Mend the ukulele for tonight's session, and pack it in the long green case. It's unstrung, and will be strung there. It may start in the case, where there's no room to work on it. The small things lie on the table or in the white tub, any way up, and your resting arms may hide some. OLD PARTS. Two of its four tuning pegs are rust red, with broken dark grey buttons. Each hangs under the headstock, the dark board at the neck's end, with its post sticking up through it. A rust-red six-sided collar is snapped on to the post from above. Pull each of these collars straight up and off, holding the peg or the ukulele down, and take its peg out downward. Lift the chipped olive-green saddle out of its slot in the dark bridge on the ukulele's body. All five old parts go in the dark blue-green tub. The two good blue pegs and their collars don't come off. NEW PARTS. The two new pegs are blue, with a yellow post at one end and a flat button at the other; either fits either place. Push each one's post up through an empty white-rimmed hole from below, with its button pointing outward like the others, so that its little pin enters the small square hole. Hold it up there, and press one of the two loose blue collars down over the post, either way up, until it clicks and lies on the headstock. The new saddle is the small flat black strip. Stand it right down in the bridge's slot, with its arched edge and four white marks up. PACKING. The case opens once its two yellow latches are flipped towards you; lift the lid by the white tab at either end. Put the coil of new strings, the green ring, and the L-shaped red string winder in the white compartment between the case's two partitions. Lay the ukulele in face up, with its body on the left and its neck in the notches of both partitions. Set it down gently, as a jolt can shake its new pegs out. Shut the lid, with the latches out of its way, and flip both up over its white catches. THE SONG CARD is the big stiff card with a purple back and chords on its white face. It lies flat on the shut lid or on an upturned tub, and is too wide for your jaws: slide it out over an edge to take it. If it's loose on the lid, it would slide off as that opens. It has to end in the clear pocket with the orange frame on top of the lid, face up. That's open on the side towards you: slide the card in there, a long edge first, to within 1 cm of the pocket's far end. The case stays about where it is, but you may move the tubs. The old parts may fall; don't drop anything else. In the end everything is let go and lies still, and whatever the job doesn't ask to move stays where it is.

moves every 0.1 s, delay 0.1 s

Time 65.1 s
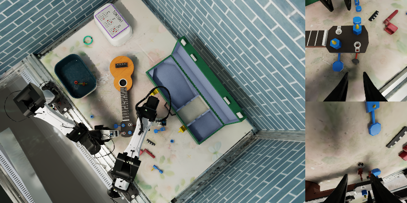C583 R484805256486598485497484401048 L445806243563578505507501400033

R498498497 L502499498
R498500497
R498500497
hold
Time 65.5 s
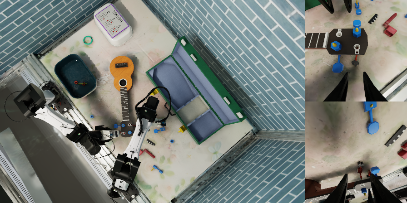C583 R484805255486598485496484401048 L446806243564576506508501400033

hold
hold
hold
hold
R496502499498501501481 L502505501500502500500
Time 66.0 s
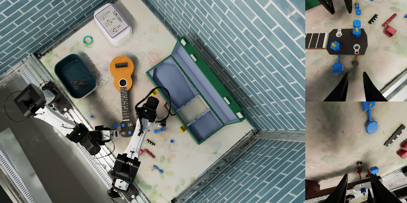C583 R483805255486598484496483401048 L446806243564576506508501400033

R493503498496502501481 L506509502500503499500
R491508497496502501489 L508513504500505498500
R491513496496502501500 L508517506501506498500
R492519496496501501500 L507520508501505500500
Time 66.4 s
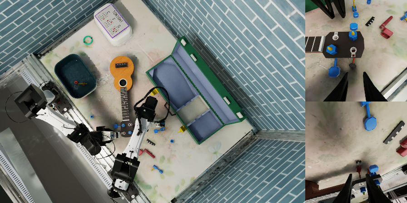C583 R481805254485597482495481402029 L448806242567574504505501400033

R494522498 L508520506500504500500
R496523501 L507518503500503501500
R497523502 L505517504
R498521503 L504515504500502502500
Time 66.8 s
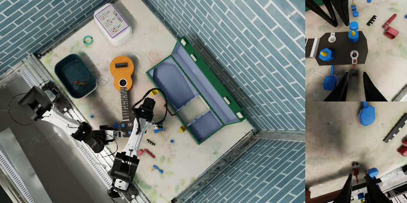C583 R479809252484597479495478403029 L451811243568573504503502400033

R499517504 L502511504
R499516503 L500508503
R499517503 L499506503
R498518501 L498506503
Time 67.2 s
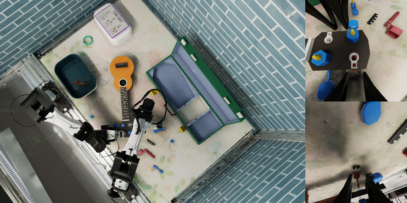C583 R479812252485597480495479402029 L452812243568573503503502400033

R498519501 L498507503
R498518501 L497507504
R498515501 L497507504
R499513501 L496507504
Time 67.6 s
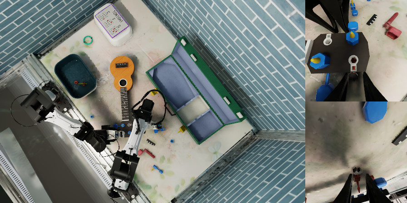C583 R478814252485597481495480402029 L453812243569573502502501400033

R499512501 L495507503
R500512500 L495506503500501503500
R500512500 L495507503501501503500
R499511500 L494506503501501503500
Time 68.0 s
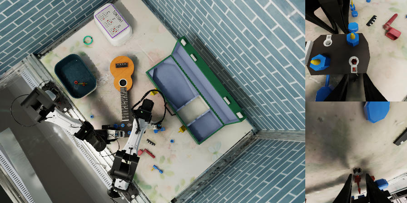C583 R478815252485597481495480402029 L453812243569572502502500400033

R499507500 L494506503501500504500
R500503501 L494507503501500504500
L494506503501500504500
L494506503501500504500
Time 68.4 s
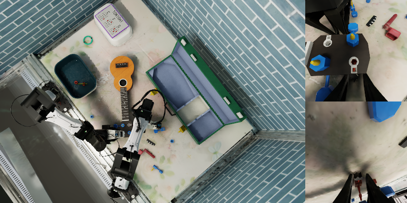C583 R478817252484597479495478403029 L453812243569572501502500400033

L494506503501500504500
L494500504507500503500
L493494504513500503500
L494495504512500503500
L496494503510499502500
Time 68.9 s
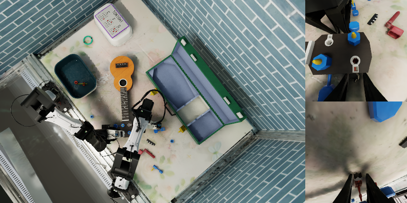C583 R478817252484597479495478403029 L452813244568574504501504400033

L500492502506499499500
L503491501505498497500
L504493501504498497500
L504496501504498496500
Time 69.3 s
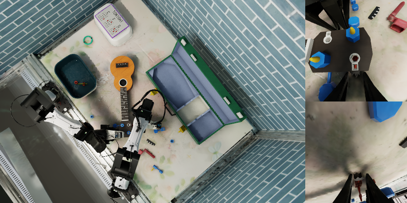C583 R478817252484597479495478403029 L451813244565576507500509400033

L505499501503498497500
L505501501502498497500
L505499500501499496500
L504498500501499497500
